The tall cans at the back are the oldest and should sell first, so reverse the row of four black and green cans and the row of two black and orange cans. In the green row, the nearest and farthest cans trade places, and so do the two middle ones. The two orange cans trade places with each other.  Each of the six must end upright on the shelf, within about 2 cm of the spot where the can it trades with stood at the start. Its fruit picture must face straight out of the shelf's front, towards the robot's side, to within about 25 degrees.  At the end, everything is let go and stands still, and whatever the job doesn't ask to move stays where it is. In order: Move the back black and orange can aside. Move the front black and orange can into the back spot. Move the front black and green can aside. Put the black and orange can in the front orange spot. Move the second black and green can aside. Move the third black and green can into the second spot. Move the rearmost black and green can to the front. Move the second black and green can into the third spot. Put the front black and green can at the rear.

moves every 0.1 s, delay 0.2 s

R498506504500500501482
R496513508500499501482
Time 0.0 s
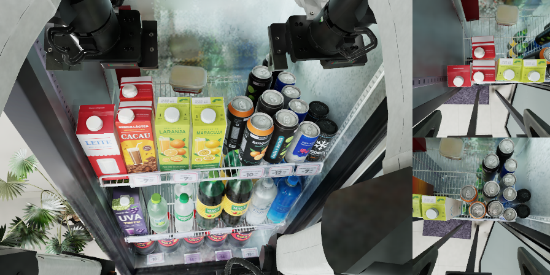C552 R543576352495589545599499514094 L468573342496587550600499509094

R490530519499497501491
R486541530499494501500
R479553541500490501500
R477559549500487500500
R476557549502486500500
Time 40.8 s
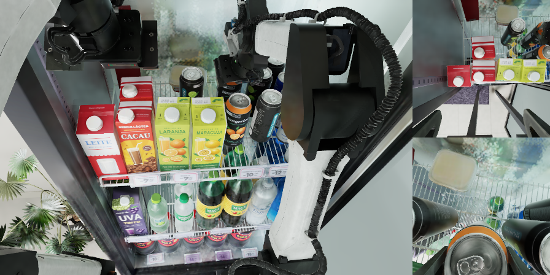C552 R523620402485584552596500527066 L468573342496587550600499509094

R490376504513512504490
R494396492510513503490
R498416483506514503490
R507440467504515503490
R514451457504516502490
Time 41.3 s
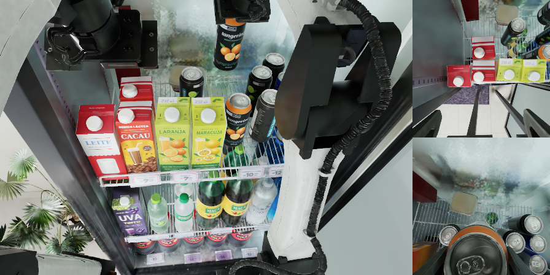C552 R519583405490578561599500516066 L468573342496587550600499509094

R526458443506516502490
R535450431511516502490
R539447428514515502490
R539449434516513502490
R537459449515512501490
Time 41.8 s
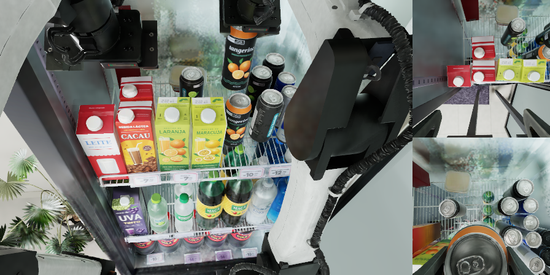C552 R525583382499586551600500503066 L468573342496587550600499509094

R532471459512510501490
R521483473507507500490
R515491481504505500490
R508486491506503500490
R506480496509503500490
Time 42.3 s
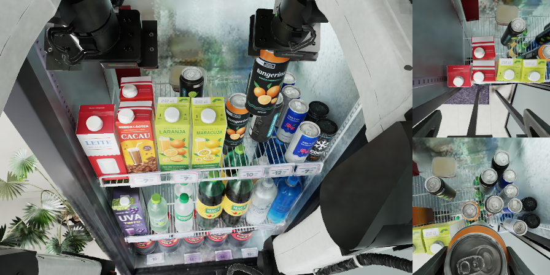C552 R536583364504588548600499494066 L468573342496587550600499509094

R504473500512502501490
R504471502513502501490
R504471502513502501490
R504471502514502501490
R503472502513502501490
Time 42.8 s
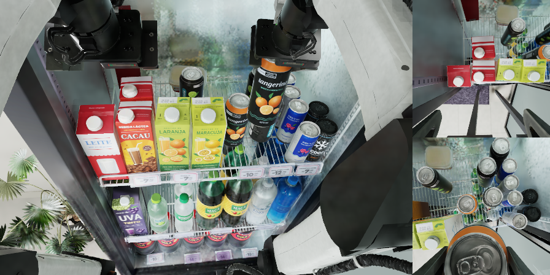C552 R537585363504589545600498493066 L468573342496587550600499509094

R502477504511501501490
R501486506507501500490
R500494508504501500490
R500496507
R500497506
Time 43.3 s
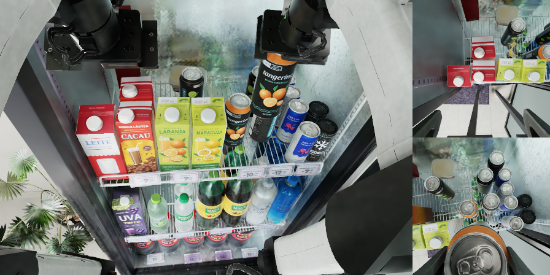C552 R537579362504585553600500492066 L468573342496587550600499509094

R500498504
R500499503
R500499502
hold
hold
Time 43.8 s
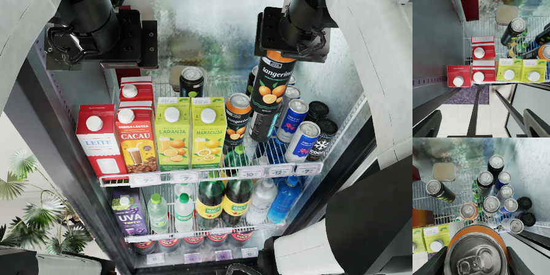C552 R537578363504584555600500492066 L468573342496587550600499509094

hold
hold
hold
hold
hold
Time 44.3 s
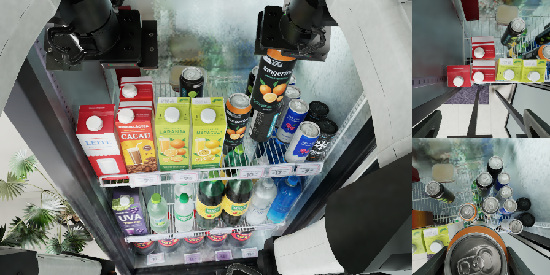C552 R538578363505584555600500491066 L468573342496587550600499509094

hold
R500508500500499500490
R500515500500498500490
R499536499500494500490
R499555497499491500490
R499565494499488500490
R496562497502486501490
R494558502505487502490
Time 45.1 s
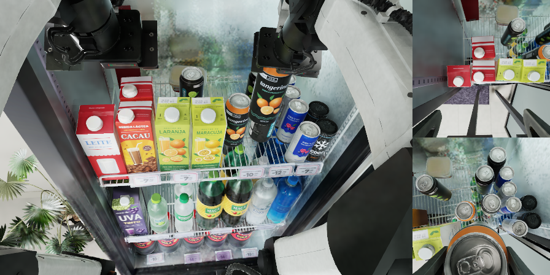C552 R539594363505586551600498494066 L468573342496587550600499509094

R492555504507489502490
R492549505507491502490
R493542505507493502490
R493531505507494502490
R494525505506495502490
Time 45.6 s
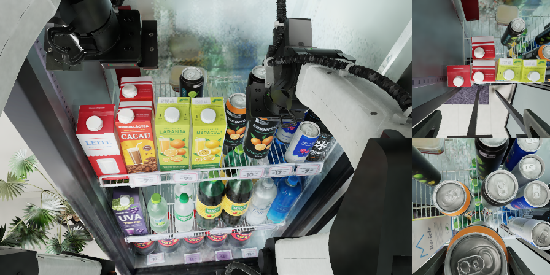C552 R539620362502586551600498501066 L468573342496587550600499509094

R494521502504495502490
R494521500502495502490
R494522497500495502490
R494523495499495502490
R494519494498495502490
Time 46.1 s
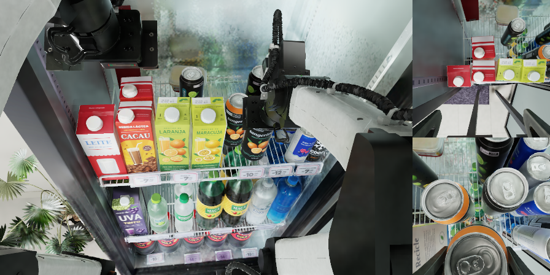C552 R539624364501583556600498501066 L468573342496587550600499509094

R494515494498495502490
R494512494498495502490
R494512493498495502490
R494512492498495502490
R494513491497495502490
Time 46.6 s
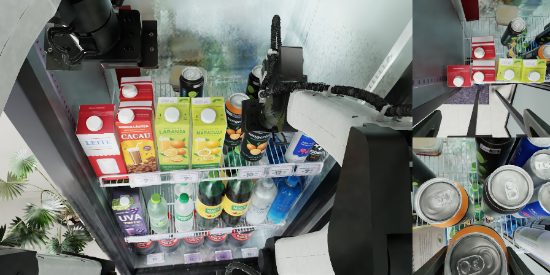C552 R539626365501582557600498501066 L468573342496587550600499509094

R495511492497496502490
R497506495498497501490
R499502497
R500501498
R500501498
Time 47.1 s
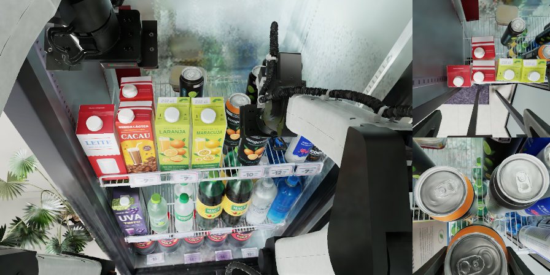C552 R537629363497583555600500505066 L468573342496587550600499509094

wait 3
R500502500
R500505500
R500504500500501500514
R500503501500501500514
R500502501500501500511
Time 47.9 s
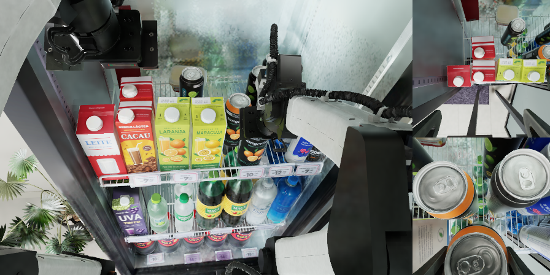C552 R538630362497583555600500505067 L468573342496587550600499509094

R500507494496501500500
R501510490494501500500
R501511489493501500500
R501506485491500500500
R501502481490500500500
